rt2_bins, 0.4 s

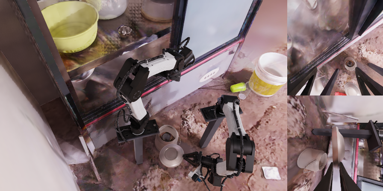R -135 -2 280, 55 80 -24, 14 20 97, 15. L 212 35 593, 55 7 -83, -27 -93 -26, 90. Camera -484 321 1423, 57 -15 -81, -25 -97 0

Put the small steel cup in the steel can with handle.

0 128 128 128 128 128 128 226 145 157 191 108 106 169 11
